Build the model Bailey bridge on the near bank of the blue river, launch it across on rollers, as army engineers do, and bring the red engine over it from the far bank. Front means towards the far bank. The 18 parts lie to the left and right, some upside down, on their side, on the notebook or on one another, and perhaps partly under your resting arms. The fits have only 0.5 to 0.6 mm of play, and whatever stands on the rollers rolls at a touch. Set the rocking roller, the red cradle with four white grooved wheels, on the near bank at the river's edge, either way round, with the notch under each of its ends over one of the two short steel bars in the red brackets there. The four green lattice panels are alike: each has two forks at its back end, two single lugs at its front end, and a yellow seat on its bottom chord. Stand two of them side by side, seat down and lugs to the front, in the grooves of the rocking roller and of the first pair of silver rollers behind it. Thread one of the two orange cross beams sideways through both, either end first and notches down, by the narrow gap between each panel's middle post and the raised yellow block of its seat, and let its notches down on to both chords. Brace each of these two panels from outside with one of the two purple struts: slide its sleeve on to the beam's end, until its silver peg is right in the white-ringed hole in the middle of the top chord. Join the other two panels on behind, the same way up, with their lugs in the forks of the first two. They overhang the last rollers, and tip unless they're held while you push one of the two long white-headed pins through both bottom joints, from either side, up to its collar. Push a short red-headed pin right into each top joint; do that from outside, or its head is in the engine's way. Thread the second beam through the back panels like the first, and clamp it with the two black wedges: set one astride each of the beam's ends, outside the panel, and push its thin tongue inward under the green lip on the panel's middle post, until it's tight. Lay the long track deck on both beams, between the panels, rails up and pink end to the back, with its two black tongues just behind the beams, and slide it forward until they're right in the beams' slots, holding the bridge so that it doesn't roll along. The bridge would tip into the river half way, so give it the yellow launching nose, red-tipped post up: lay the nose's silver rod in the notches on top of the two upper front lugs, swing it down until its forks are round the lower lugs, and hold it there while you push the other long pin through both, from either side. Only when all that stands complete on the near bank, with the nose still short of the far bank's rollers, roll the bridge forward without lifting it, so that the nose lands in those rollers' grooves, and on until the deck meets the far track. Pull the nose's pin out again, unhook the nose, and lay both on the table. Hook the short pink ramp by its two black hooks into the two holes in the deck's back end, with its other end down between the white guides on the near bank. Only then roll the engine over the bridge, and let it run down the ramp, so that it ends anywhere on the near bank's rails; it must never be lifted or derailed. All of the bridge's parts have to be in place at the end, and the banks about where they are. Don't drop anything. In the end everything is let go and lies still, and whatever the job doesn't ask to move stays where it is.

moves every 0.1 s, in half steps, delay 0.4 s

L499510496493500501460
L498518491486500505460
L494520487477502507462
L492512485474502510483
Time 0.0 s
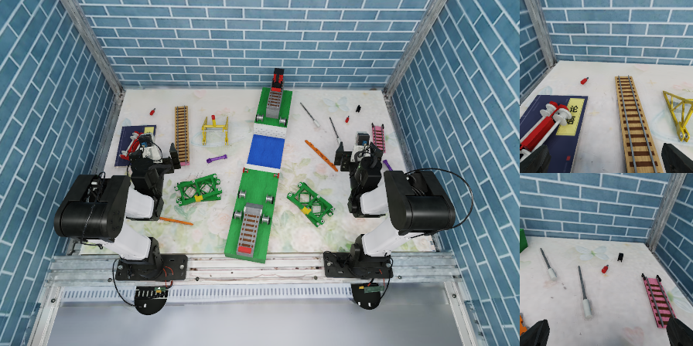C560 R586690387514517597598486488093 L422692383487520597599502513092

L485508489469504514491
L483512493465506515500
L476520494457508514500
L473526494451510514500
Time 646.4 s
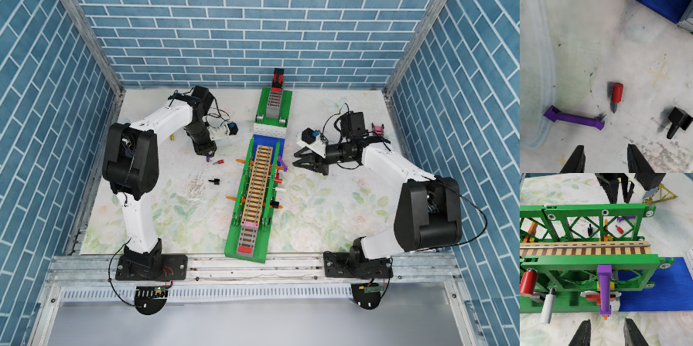C560 R532682364416552515518501598028 L464706386516598507529502404036

L536508498499510487500
L534508497498510489500
L529504496498508489500
L523502496498508489500
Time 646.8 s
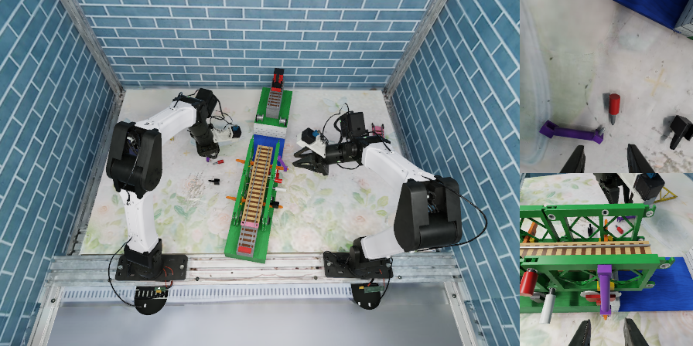C560 R532682364416552515518501598028 L466708386517598506523502403036

L521498497498506489500
L521498497498506489500
L520498499499504490500
L520498499499504490500
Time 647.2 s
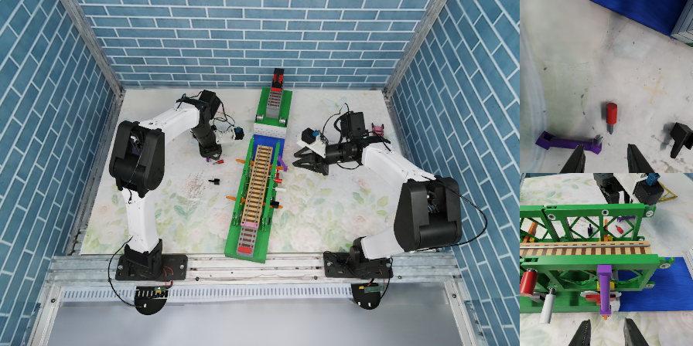C560 R532682364416552515518501598028 L468710385518598505521501402036

L517498498499504490500
L514498498499504493500
L507498499
hold
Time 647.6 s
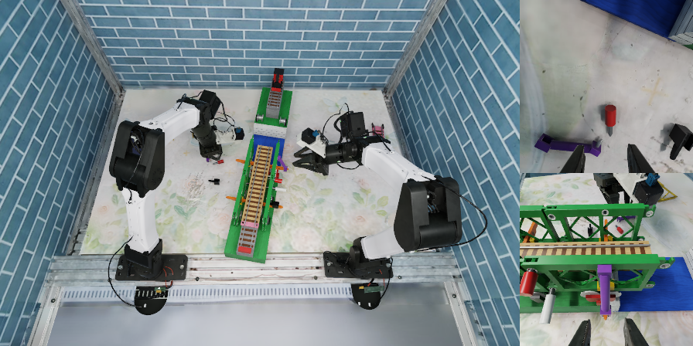C560 R532682364416552515518501598028 L469710385519598505520501402036

hold
hold
hold
L498506504501498502500
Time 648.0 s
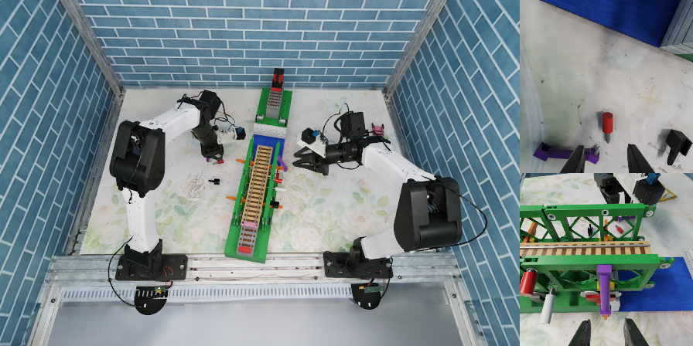C560 R532682364416552515518501598028 L471710385523597504518500402036

L501512507504498502500
L501526504
L501538502503496503500
L498538494500496506500
L496538493497496505500
L495534494498496504500
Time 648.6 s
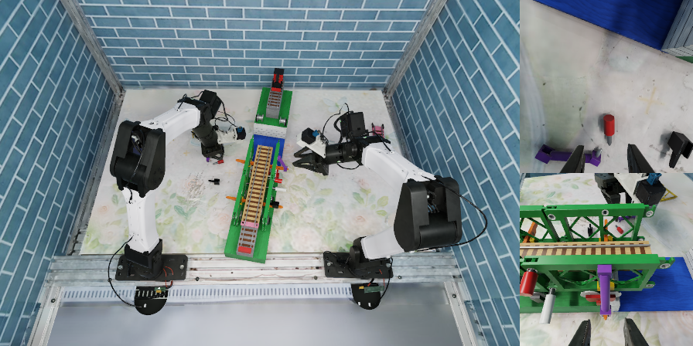C560 R532682364416552515518501598028 L471710386524597505518501402036

L492532494498494504500
L491532492498494504500
L492530494497496505500
L492526494497496505500
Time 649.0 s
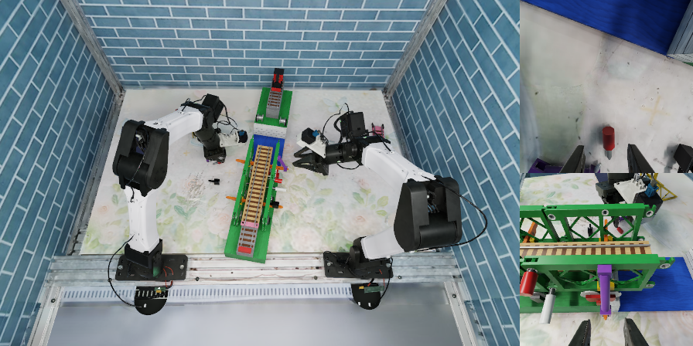C560 R532682364416552515518501598028 L473714386524597505517501401036

L492524494497496505500
L492522494500496506500
L491520492500496506500
L489520488497496505500
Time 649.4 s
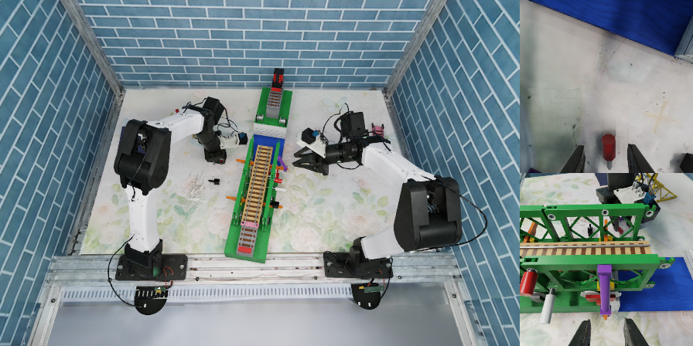C560 R532682364416552515518501598028 L473717386524597505517501402036

L488516489497496505500
L488514489497496505500
L488514489497496505500
L488514489497496505500
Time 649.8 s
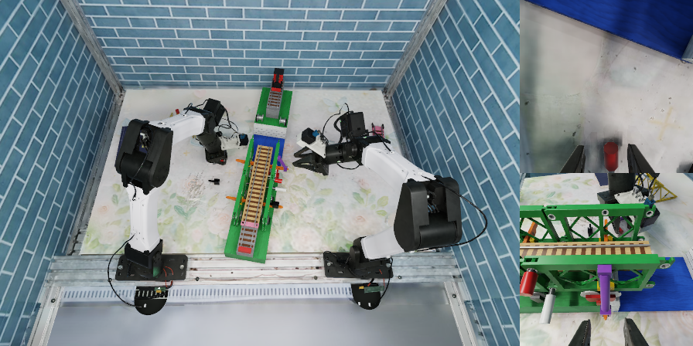C560 R532682364416552515518501598028 L473719386524597505517501401036

L488514489497496505500
L489510494497496505500
L492506497498496504500
L494502500
hold
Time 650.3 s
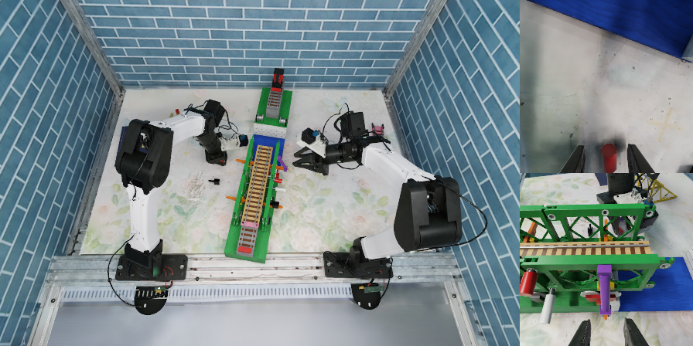C560 R532682364416552515518501598028 L473720385524597505517501402036

hold
hold
hold
L499500498500500500465
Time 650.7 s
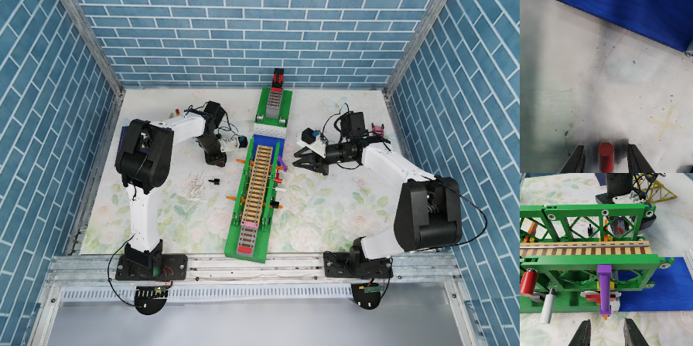C560 R532682364416552515518501598028 L472721385522597505519500402036

L499502498500500500465
L500500500500500500485
L500500500500500500490
L500500500500500500490
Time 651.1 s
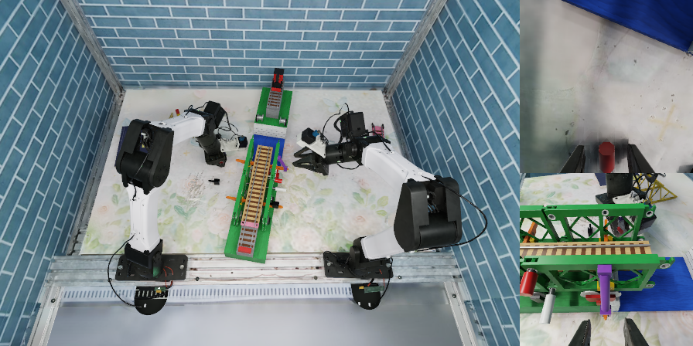C560 R532682364416552515518501598028 L472721385522598505519501402026

L500500500500500500490
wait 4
L496490495498500501490
L492480491496500501490
L489458491494496502490
L489436491494494502490
L492418499497482503490
L494408511501472502490
L489410512501460502490
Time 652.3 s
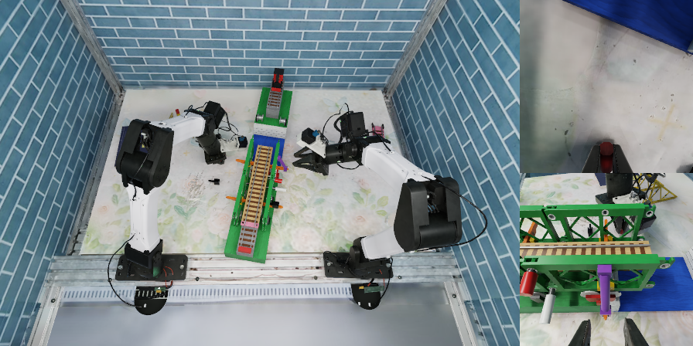C560 R532682364416552515518501598028 L472721384521598504519499402011

L485416510500452503490
L480428507500446503490
L474434507498444504490
L471438507500442503490
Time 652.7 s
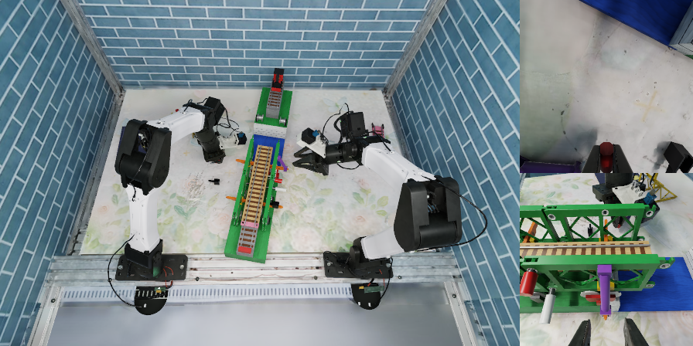C560 R532682364416552515518501598028 L471715383518598500527495404011

L471438512501442504490
L470440511503442503490
L469442514503442503490
L468444512504442505490
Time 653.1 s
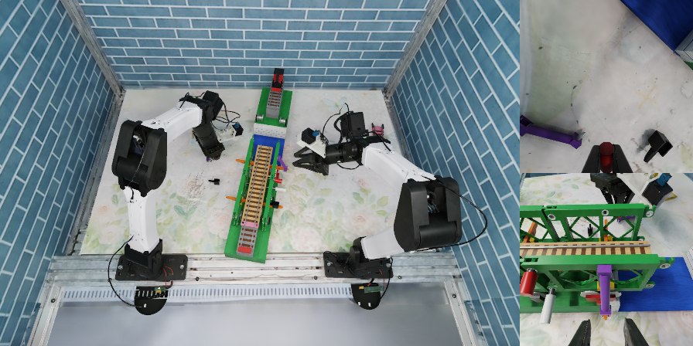C560 R532682364416552515518501598028 L468709383515599500549492413011

L467446513504442505490
L467448511505442503490
L465448512507442505490
L464450510507442505490
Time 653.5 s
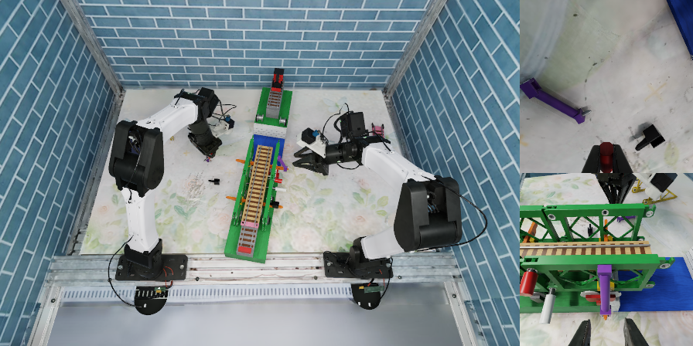C560 R532682364416552515518501598028 L464707383512599499571491430011

L464452510505442506490
L464454510507442505490
L462454512508442506490
L461456510508442506490
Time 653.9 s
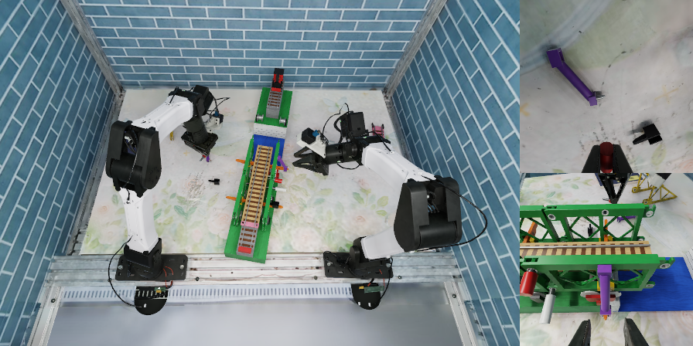C560 R532682364416552515518501598028 L459705383509600499588492452011

L460458509508442506490
L460460509508442506490
L460460509508442506490
L458462507508442509490
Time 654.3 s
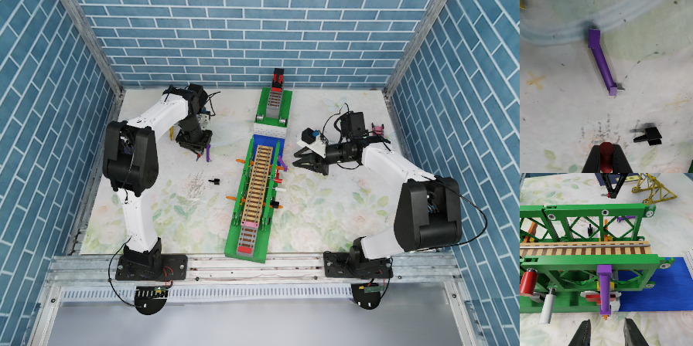C560 R532682364416552515518501598028 L454704383505600499597494478011

L458464507508442509490
L457464506508442509490
L456466507509442511490
L456466507509442511490
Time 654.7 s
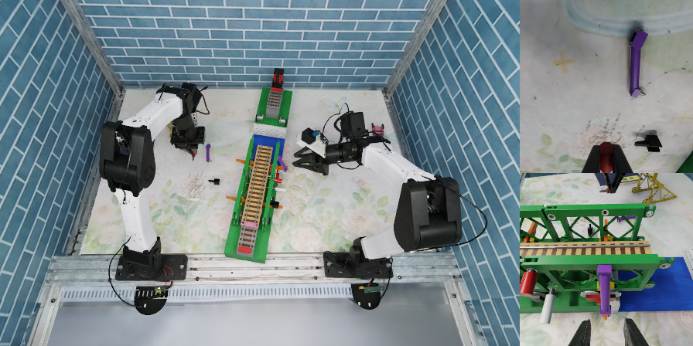C560 R532682364416552515518501598028 L449703384502600499600498506011

L456468504509442511490
L456470504509442511490
L454472503509442511490
L454474503509442511490
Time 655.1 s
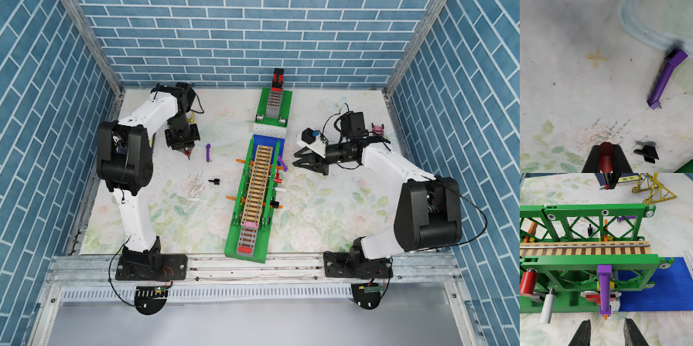C560 R532682364416552515518501598028 L444703384499600498595502532011

L455476500508442512490
L455478500509442513490
L455480500509442513490
L455482500509442513490
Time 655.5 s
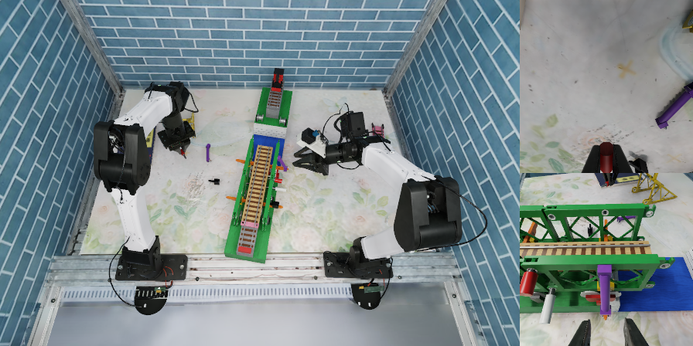C560 R532682364416552515518501598028 L438703384496600498582505557011

L455484500509442513490
L455486500509442513490
L455490500509442513490
L456492498508442515490
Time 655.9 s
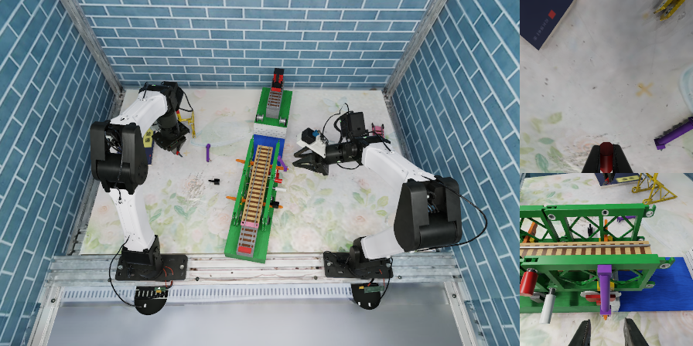C560 R532682364416552515518501598028 L433703385492600498563507577011

L457494500508442515490
L457498500508442515490
L457502500508442515490
L459508499506442516490
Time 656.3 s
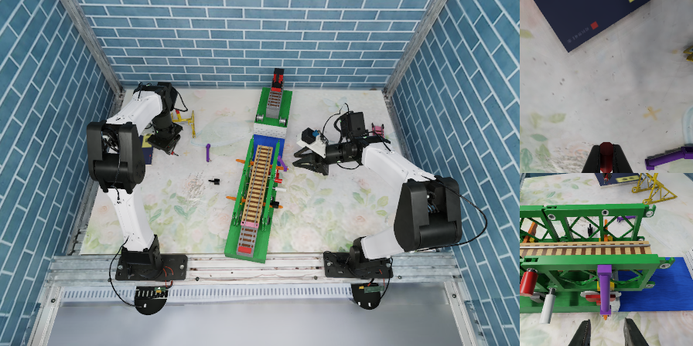C560 R532682364416552515518501598028 L428704384489599497539507592011

L460510497506442516490
L463514498506442516490
L465516496506442516490
L470518499506450516490
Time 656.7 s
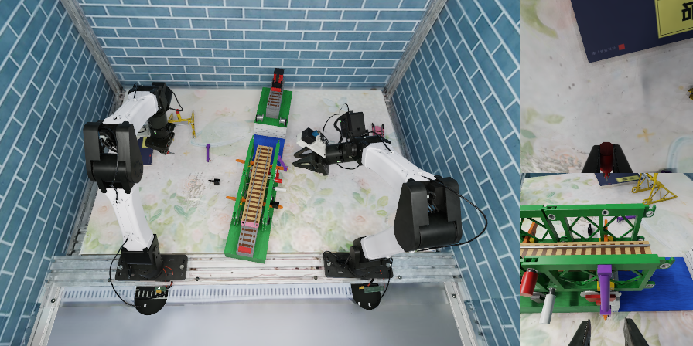C560 R532682364416552515518501598028 L423704384486599497513505599011

L475520498505456514490
L480522499502470511490
L483522499502480509490
L484516500501488507490
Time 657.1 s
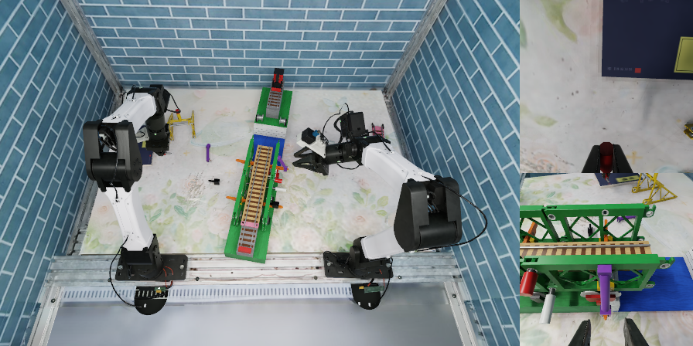C560 R532682364416552515518501598028 L420707384483598495485502599011

L486514499501494507490
L484512500501496507490
L485516498498498507490
L486510499498498507490
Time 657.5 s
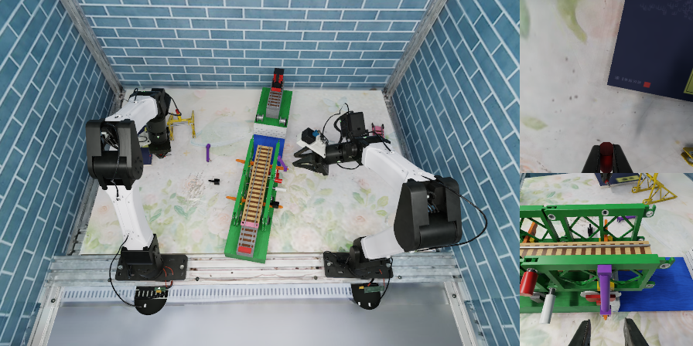C560 R532682364416552515518501598028 L419711384481598494471501596011

L486508496498498507490
L486508493497498505490
L486504493497498505490
L486500493497498505490
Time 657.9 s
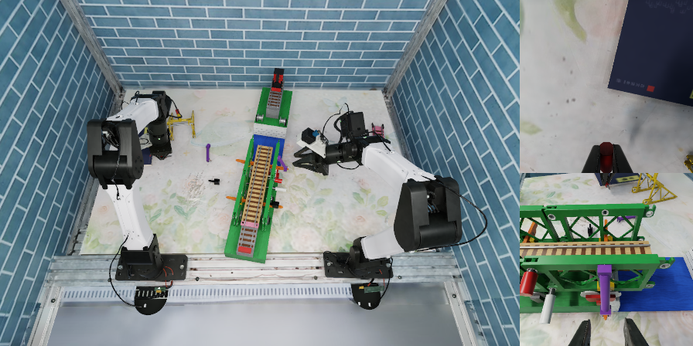C560 R532682364416552515518501598028 L419713384481598494470500595011

L486500493497498505490
L488498495497498505490
L486500493497500505490
L486498493497500505490
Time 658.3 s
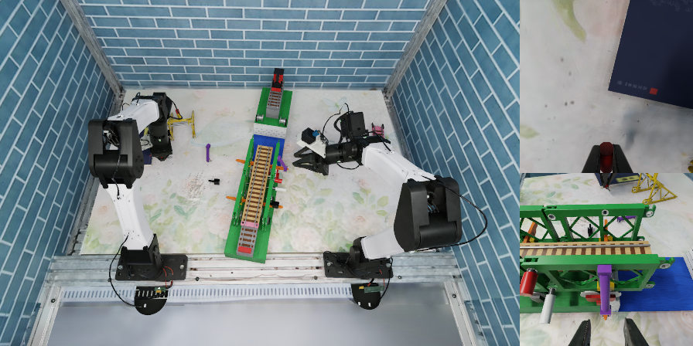C560 R532682364416552515518501598028 L419714384480598494469500595011

L488498495497500505490
L490498495
L496498495
L499498496
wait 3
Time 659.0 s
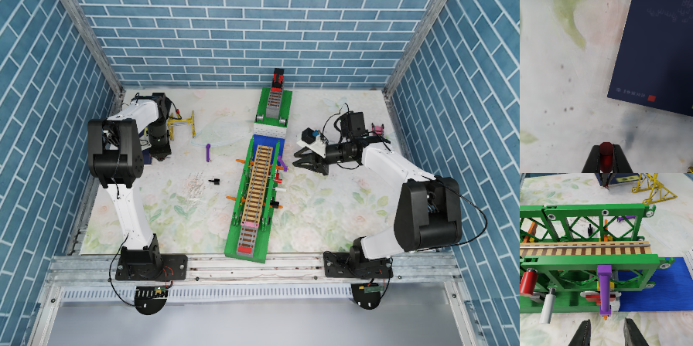C560 R532682364416552515518501598028 L417714384478597493469500595011

hold
hold
hold
R502494496495500497508 L501512507503500500490
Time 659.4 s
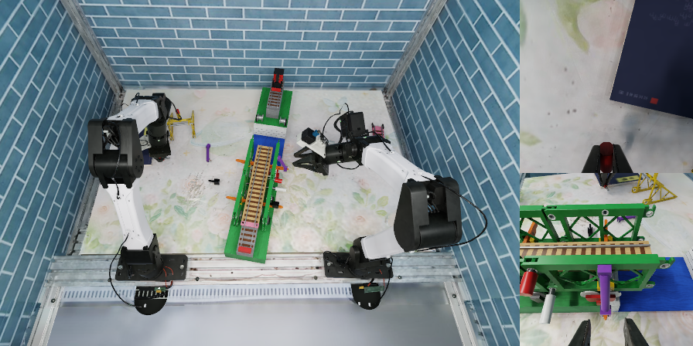C560 R532682364416552515518501598028 L417714383478597492469501595011

R503486492490500495508 L501524510
R499462496489502491500 L501530507
R493444501488502486500 L501534504
R474438507488504484500 L501528502
R458442510486504481500 L501524502
R444466512480508477500 L501516504
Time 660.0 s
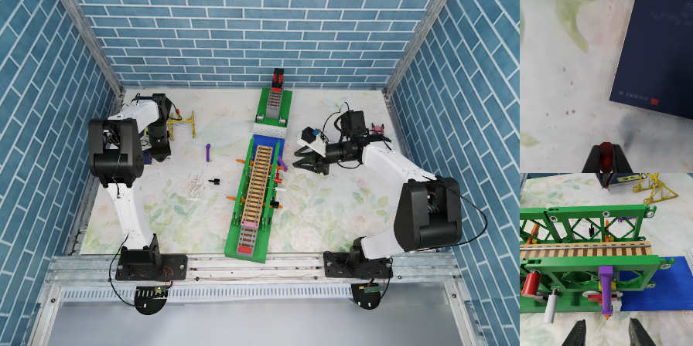C560 R532681364416553514518503598035 L417716383478597492469501595011

R436484518479510476500 L501512504
R460500511483512480500 L501508504
R456506517486512481500 L503506503
R450506522490514482500 L501506502
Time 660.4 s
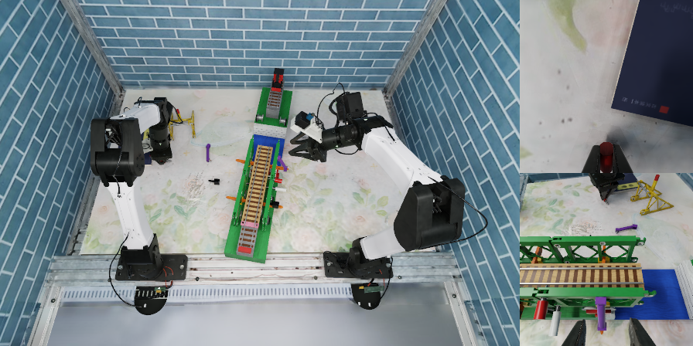C560 R526668367419557513517501599035 L417719383478597492469501595011

R453502522492510485500 L501504502
R446508523494510487500
R441512527495512486500
R454510524495512488500
